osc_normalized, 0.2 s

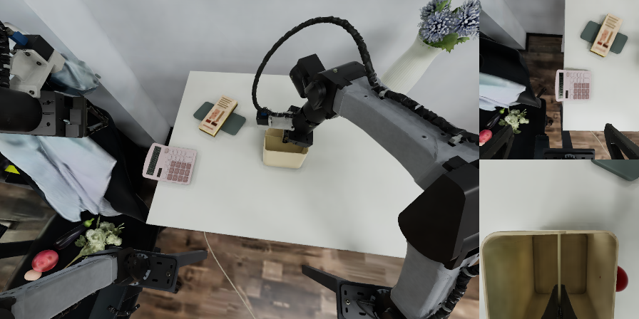R 385 -54 94, 0 30 -95, 100 -2 -1, 2. L 272 358 310, 44 0 -90, 3 -100 1, 93. Camera 97 12 614, 38 10 -92, 12 -99 -6

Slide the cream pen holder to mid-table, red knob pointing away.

[0.000, 0.000, 0.000, 0.005, -0.002, 0.002, 1.00, 0.000, 0.000, 0.000, 0.000, 0.000, 0.000, -1.00]
